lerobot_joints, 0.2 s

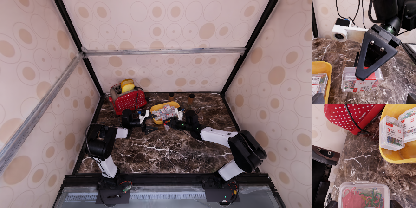R joints 32 90 43 21 -29 50, 324 -12 144, 42 82 -38, 24 -50 -83, 52. L joints -14 100 39 52 73 5, 309 66 173, 6 -100 -4, -100 -7 7, 94. Camera -140 57 880, 65 0 -76, 0 -100 -1
{"right_j1.pos": 31.6, "right_j2.pos": 90.1, "right_j3.pos": 43.1, "right_j4.pos": 21.1, "right_j5.pos": -29.2, "right_j6.pos": 50.3, "right_grip.pos": 56, "left_j1.pos": -14.4, "left_j2.pos": 99.7, "left_j3.pos": 38.6, "left_j4.pos": 52.1, "left_j5.pos": 72.9, "left_j6.pos": 4.7, "left_grip.pos": 100}

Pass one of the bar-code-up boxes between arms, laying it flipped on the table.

{"right_j1.pos": 35.9, "right_j2.pos": 82.8, "right_j3.pos": 38.2, "right_j4.pos": 29.2, "right_j5.pos": -18.5, "right_j6.pos": 72.1, "right_grip.pos": 12, "left_j1.pos": -15.1, "left_j2.pos": 101.0, "left_j3.pos": 40.2, "left_j4.pos": 57.1, "left_j5.pos": 76.3, "left_j6.pos": 2.1, "left_grip.pos": 100}
